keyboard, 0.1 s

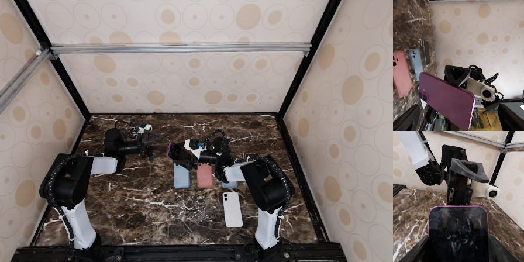R -71 709 474, -99 3 15, 15 -17 97, 71. L -141 696 509, 99 0 14, 0 -100 -3, 94. Camera 900, 1 77 64, 100 -1 0

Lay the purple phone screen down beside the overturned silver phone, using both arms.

R> i4 l1 x19 L> w2 e1
